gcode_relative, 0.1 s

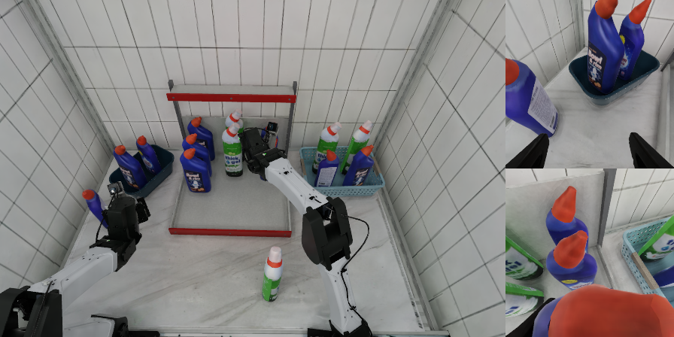R 548 -112 194, 76 -26 -59, -32 -95 0, 65. L 364 349 157, 82 41 -39, 44 -90 -2, 72. Camera -116 -57 900, 65 1 -76, 1 -100 0

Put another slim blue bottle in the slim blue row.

T1 G91 G1 X0.0 Y0.0 Z0.0 A0.0 B0.0 C0.0 S25.5
T2 G91 G1 X-2.5 Y6.6 Z-0.3 A0.0 B-0.1 C0.7 S71.5
